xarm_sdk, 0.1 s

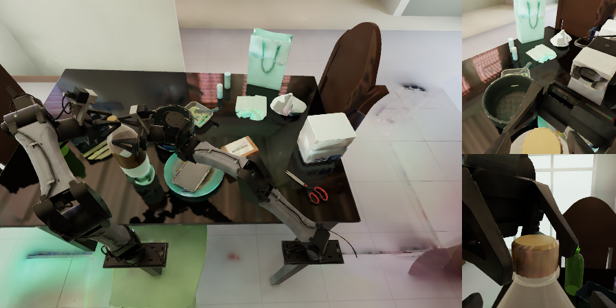R 310 336 306, -6 97 23, 100 6 -1, 92. L 311 341 354, 63 -69 -35, -73 -68 3, 51. Camera -193 4 897, 57 -3 -82, -2 -100 2
right.set_servo_cartesian([309.8, 335.9, 305.9, -2.2, -76.7, -84.5])
right.set_gripper_position(847)
left.set_servo_cartesian([310.8, 341.3, 353.7, 175.5, -69.5, -42.6])
left.set_gripper_position(467)

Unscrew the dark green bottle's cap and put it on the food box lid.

right.set_servo_cartesian([309.8, 335.9, 306.0, -2.0, -76.7, -84.7])
right.set_gripper_position(520)
left.set_gripper_position(131)
